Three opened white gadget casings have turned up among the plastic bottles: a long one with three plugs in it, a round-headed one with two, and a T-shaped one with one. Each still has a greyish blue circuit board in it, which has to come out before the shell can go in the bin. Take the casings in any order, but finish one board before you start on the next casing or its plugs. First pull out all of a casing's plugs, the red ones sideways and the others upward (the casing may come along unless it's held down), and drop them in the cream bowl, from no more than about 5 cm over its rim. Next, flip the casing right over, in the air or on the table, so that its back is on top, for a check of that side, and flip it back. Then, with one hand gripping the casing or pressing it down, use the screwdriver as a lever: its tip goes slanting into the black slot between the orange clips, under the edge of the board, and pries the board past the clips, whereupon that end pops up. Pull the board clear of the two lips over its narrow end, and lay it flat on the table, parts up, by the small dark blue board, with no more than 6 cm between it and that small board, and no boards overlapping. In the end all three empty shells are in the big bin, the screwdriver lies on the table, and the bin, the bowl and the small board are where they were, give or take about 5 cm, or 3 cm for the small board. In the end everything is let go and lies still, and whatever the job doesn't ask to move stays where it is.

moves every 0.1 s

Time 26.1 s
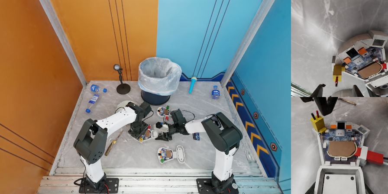C551 R514719352416555496496500600054 L491704343508599490564503577039

R524536487490507482490 L505511503503499498500
R523536487490507482490 L507516503503499497500
R523536488490507482490 L506518500502499498500
R524536488490507482490 L505515501502500498500
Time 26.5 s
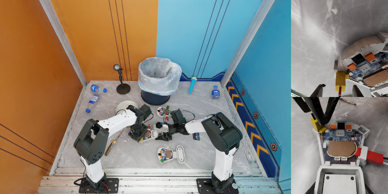C551 R514719352416555496496500600054 L491709341508599490564503577039

R524536488490507482490 L505510502501500499500
R524536488490507482490 L504506502
R524536487490507482490 L504504502
R523536488490507482490 L503504502
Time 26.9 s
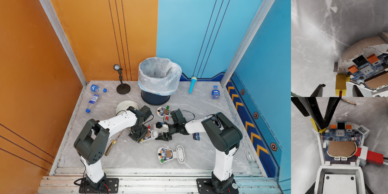C551 R514719352416555496496500600054 L492710341508599490564502577039

R524536488490507482490 L502504502
R524536488490507482490 L502503503
R524536487490507482490 L503503503
R524536488490507482490 L503503503
R524536488490507482490 L503503503
R524536488490507482490 L503503503
R523536487490506482490 L503503503
R524536487490507482490 L502503502
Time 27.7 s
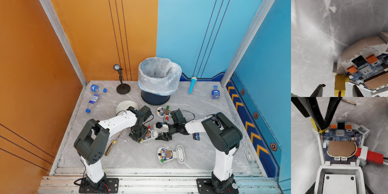C551 R514719352416555496496500600054 L492710341509599491564501577039

R524536488490507482490 L502503502
R524536488490507482490 L501503501
R524536487490507482490 L500503500
R524536487490507482490 L500503500
R524536488490507482490 L500503499
R524536488490507482490 L500503499
R524536488490507482490 L500503499
R524536487490506482490 L500503499
R524536488490507482490 L500503499
R523536487490507482490 L500503499
R523536487490507482490 L500503499
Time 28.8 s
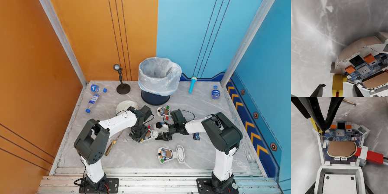C551 R514719352416555496496500600054 L492710342509599491564501577039

R524536488490507482490 L500502499
R524536488490507482490
R524536488490507482490
R524536488490507482490 L500500500500500500461
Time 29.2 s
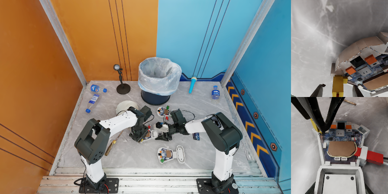C551 R514719352416555496496501600054 L493711342509599491564501577029

R524536488490507482490 L499500500500500500461
R523536488490507482490 L499500500500500500481
R524536487490506482490 L499500500499500500489
R524536488490507482490 L499500500499500500489
R524536488490507482490 L499500500499500500489
R523536487490507482490
R524536487490507482490
R524536488490507482490
R524536488490507482490
R524536488490507482490
R524536488490507482490
R524536488490507482490
R524536488490507482490
R524536488490507482490
R524536487490507482490
R524536487490507482490 L499497498
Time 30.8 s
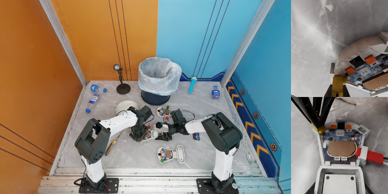C551 R514719352416555496496501600054 L493711342509599491564502577012

R524536488490507482490 L499494496
R524536488490507482490 L499487496
R524536488490507482490 L499480496
R524536487490507482490 L498472496499500500490
R524536488490507482490 L497466494
R524536488490507482490 L493460493499501501490
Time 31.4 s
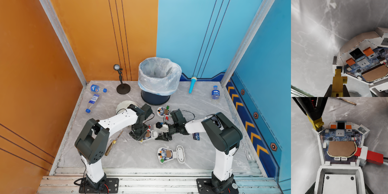C551 R514719352416555496495501600054 L493706341508599487564505577012

R524536488490507482490 L491455494500502501490
R523536488490507482490 L488452506504505501490
R524536488490507482490 L486452516508509501490
R524536488490507482490 L478461539514514502490
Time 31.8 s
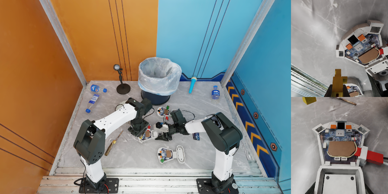C551 R514719352416555496495501600054 L492695342507599487568504573012

R524536488490507482490 L472470559518517502490
R523536488490507482490 L465479575521519503490
R523536488490507482490 L463488583522520505490
R524536488490507482490 L464491584522520506490
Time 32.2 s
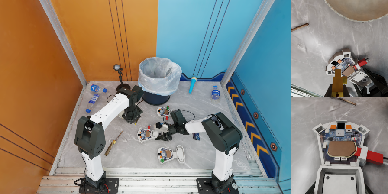C551 R514719352416555496495501600054 L482690363507600501577495564012

R524536488490507482490 L466488587524520505490
R524536488490507482490 L468489585523517504490
R524536488490507482490 L469490581522513503490
R524536488490507482490 L473500569517508503490
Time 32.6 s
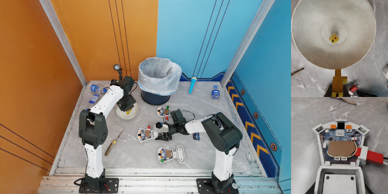C551 R514719352416555496495501600054 L473690385506599513584488552012

R524536488490507482490 L478507557513504503490
R523536488490507482490 L484507542510502503490
R523536488490507482490 L488504532509500502490
R524536488490507482490 L491495523509499502529
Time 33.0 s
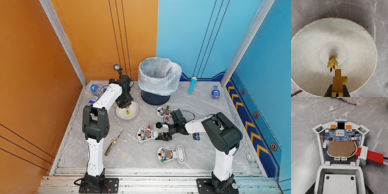C551 R514719352416555496495501600054 L469697393506599514586488550012

R524536488490507482490 L493489519509499502529
R524536488490507482490 L496483515509499502523
R524536488490507482490 L498480511508499501500
R523536488490507482490 L506469502510501499500
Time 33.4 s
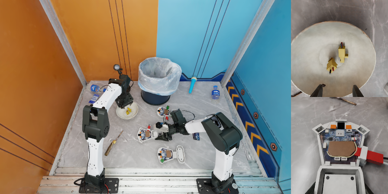C551 R514719352416555496495501600054 L469697394506599514585488550039

R523536488490507482490 L513458494512504497500
R524536488490507482490 L521453481518512492500
R524536488490507482490 L529451469523520486500
R524536488490507482490 L544463466527530480500
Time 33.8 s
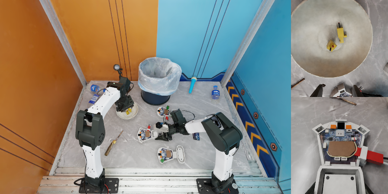C551 R514719352416555496495501600054 L473691382515597518589479540039

R523536488490507482490 L558475474531537475500
R524536488490507482490 L570492481531541473500
R524536488490507482490 L577501483530543472500
R524536488490507482490 L569505489527537476500
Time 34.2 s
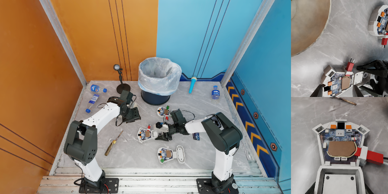C551 R514719352416555496495501600054 L490697367543588518590456503039

R523536488490507482490 L558505494525530479500
R524536488490507482490 L540505504521518485500
R524536488490507482490 L526510510516509490500
R524536488490507482490 L516511513512503494500
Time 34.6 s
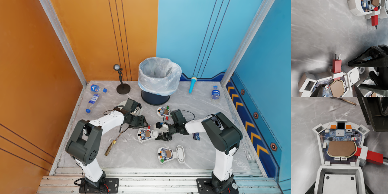C551 R514719352416555496495501600054 L500706362556582515583446484039

R524536488490507482490 L511513512509501497500
R523536488490507482490 L509505510508501497500
R523536488490507482490 L507498510508501497500
R524536488490507482490 L506496509508500498500
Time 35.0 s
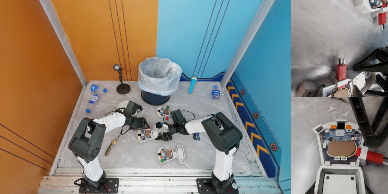C551 R514719352416555496495501600054 L501709362556581515582446483039

R524536488490507482490 L505496508507500498500
R524536488490507482490 L505496508507500498500
R524536488490507482490 L505496508507500498500
R524536488490507482490 L505496508507500498500
R523536488490507482490 L505496508507500498500
R523536488490507482490 L505496508507500498500
R524536488490507482490 L505496508507500498500
R524536488490507482490 L506495510508501498500
R524536488490507482490 L507495512508501498500
R523536488490507482490 L510497515508501497500
R524536488490507482490 L513498518509501497500
R524536488490507482490 L518504520509500497500
R524536488490507482490 L521509520509500497500
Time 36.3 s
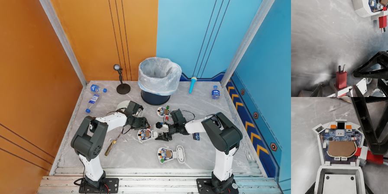C551 R514719352416555496495501600054 L502711364557581516582446482039

R523536488490507482490 L517506514507500498500
R523536488490507482490 L511505509505500500500
R524536488490507482490 L506503506503499500461
R524536488490507482490 L504502505503499501461
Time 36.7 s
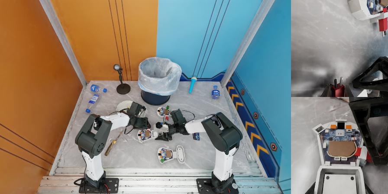C551 R514719352416555496495501600054 L506714365559579516581445479017

R524536488490507482490 L503499505503499500481
R524536488490507482490 L503498506504499501486
R523536488490507482490 L503498506504499501486
R523536488490507482490 L503498506504499501486
R524536488490507482490 L503498506504499501490
R524536488490507482490 L503498505504499501490
R524536488490507482490 L502498506504499500490
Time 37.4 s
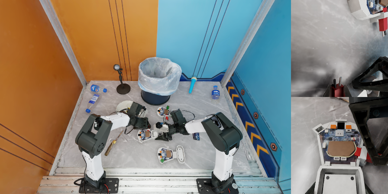C551 R514719352416555496495501600054 L506714365558579516581445479015

R523536488490507482490 L502498506503499500490
R523536488490507482490 L502498505503499500490
R524536488490507482490 L502498505503499500490
R524536488490507482490 L502498505504499500490
R524536488490507482490 L502498505504499500490
R523536488490507482490 L502498507504499500490
R523536488490507482490 L503497509505499500490
R524536488490507482490 L503496513506499500490
R524536488490507482490 L504494517507498500490
R524536488490507482490 L505493520508498499490
R523536488490507482490 L505492523509498499490
R524536488490507482490 L506490527510498498490
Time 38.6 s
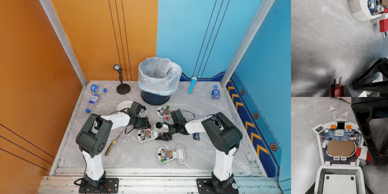C551 R514719352416555496495501600054 L506714366558580516581445480015

R524536488490507482490 L507489531511498498490
R524536488490507482490 L507487533512498498490
R523536488490507482490 L507486532512498497490
R524536488490507482490 L506486530512498497490
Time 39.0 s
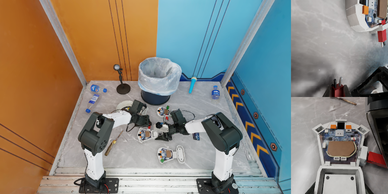C551 R514719352416555496495501600054 L508714370557580519582446479015

R524536488490507482490 L505485529512498497490
R523536488490507482490 L505482526511498496490
R523536488490507482490 L506479526511499496490
R524536488490507482490 L505479523511499496490
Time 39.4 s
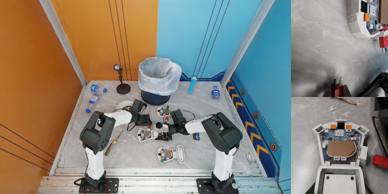C551 R514719352416555496495501600054 L508715373557580521582447479015

R524536488490507482490 L505481520510499496490
R523536488490507482490 L504483518509499496490
R524536488490507482490 L504483517509499496490
R524536488490507482490 L503483517509499496490
R524536488490507482490 L503483517509499496490
R524536488490507482490 L503483517508499496490
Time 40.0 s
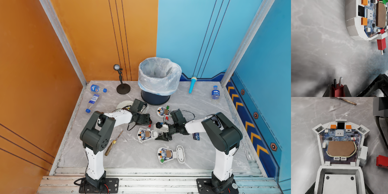C551 R514719352416555496495501600054 L509714374557579522582447478015

R524536488490507482490 L503484516508499496490
R523536488490507482490 L504484516508500496490
R523536488490507482490 L504484516508500496490
R523536488490507482490 L504483516508500496490
R524536488490507482490 L504483516508500496490
R524536488490507482490 L504482516509500496490
R523536488490507482490 L504483516509500496490
R523536488490507482490 L504483516508500496490
R524536488490507482490 L504483516508499496490
R524536488490507482490 L504483516508500496490
R523536488490507482490 L504483516509500496490
R523536488490507482490 L504483516509500496490
R524536488490507482490 L504483516508500496490
R524536488490507482490 L504483516508500496490
R523536488490507482490 L504483516508500496490
R523536488490507482490 L504483516508500496490
R523536488490507482490 L504483516508500496490
R524536488490507482490 L504484515508500496490
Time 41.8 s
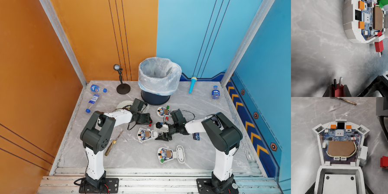C551 R514719352416555496495501600054 L509714375558578523582447477015

R524536488490507482490 L502487511507500497490
R524536488490507482490 L501490507505500498490
R523536488490507482490 L500492504503500499490
R523536488490507482490 L499493503
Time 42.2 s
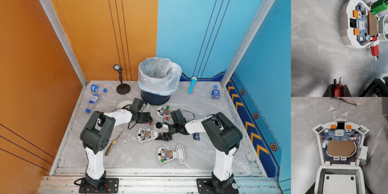C551 R514719352416555496495501600054 L510712377559577526581446475015

R524536488490507482490 L499493503
R524536488490507482490 L496493501501500500490
R524536488490507482490 L492493499499501501490
R524536488490507482490 L487483498497501502490
R523536488490507482490 L484472497496501503490
R523536488490507482490 L482456495498503505490
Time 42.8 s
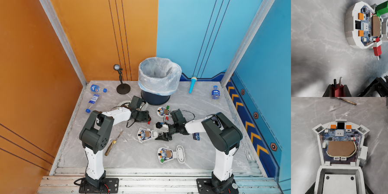C551 R514719352416555496495501600054 L507710378556579524582448477015

R524536488490507482490 L479443491501504506490
R524536488490507482490 L463441485505507511490
R523536488490507482490 L446447480509509516490
R523536488490507482490 L433464487510509522490
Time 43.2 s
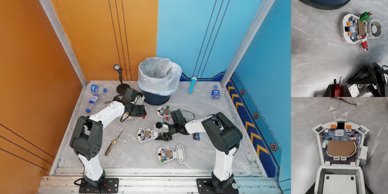C551 R514719352416555496495501600054 L497692377551582527585457469015

R524536488490507482490 L430476496511508525490
R523535488490507482490 L440492521512508525490
R523535488490507482490 L449503541512508524490
R521533489491506484490 L459513549510506519490
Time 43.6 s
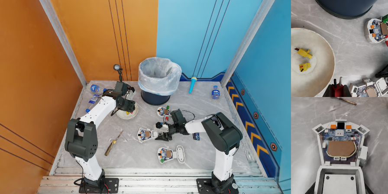C551 R514719352416555496495501600054 L480688386536586536589480460015

R519530489492505485490 L464525547507505515490
R514522491493504489490 L467530529503503509490
R509515493495502493490 L470525519502501504490
R507505493495501495490 L478514511502500502490
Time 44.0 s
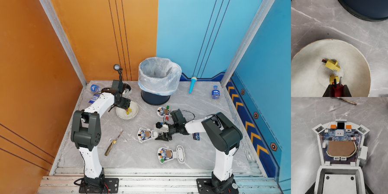C551 R514719352416555496495501600054 L470697396528588537590489459015

R504495493496500497490 L486509504500499501490
R503476497500499498490 L494508497498500501526
R501456501504499500490 L498509493497500501526
R494428521523496508490 L497500488497501500521
